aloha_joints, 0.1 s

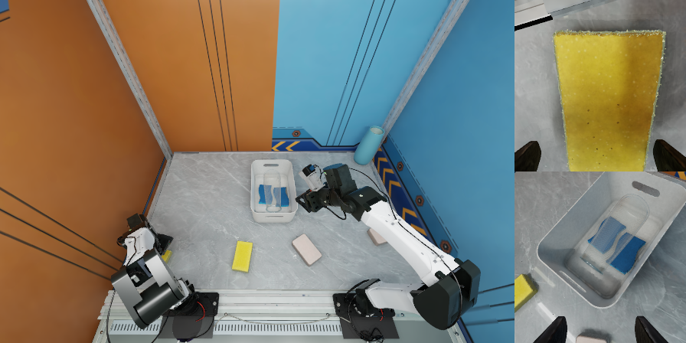R joints 26 76 69 -40 -14 -4, 310 -104 224, 48 50 -72, 62 -77 -12, 55. L joints 39 75 39 -48 -7 -37, 149 453 31, 1 16 -99, 97 -23 -3, 94. Camera -113 56 881, 64 1 -77, 1 -100 -1
[0.681, 1.308, 0.675, -0.833, -0.116, -0.642, 1.00, 0.458, 1.330, 1.206, -0.703, -0.238, -0.064, 0.59]

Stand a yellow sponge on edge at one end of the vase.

[0.682, 1.340, 0.628, -0.705, -0.118, -0.631, 1.00, 0.451, 1.396, 1.368, -0.821, -0.476, -0.234, 0.58]
